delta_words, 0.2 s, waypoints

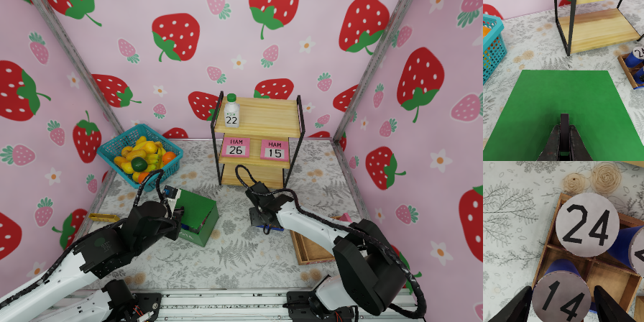R 78 741 331, -5 93 36, 99 -1 15, 61. L -202 607 284, 28 64 72, 93 0 -36, 9. Camera 791, 0 77 63, 100 0 0

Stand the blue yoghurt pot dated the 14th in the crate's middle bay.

R left 1 up 2 away 4 tipaway 1 tipleft 1 open 1 L left 1 down 3 near 2 tipaway 12 ccw 1 tipright 6 close 6
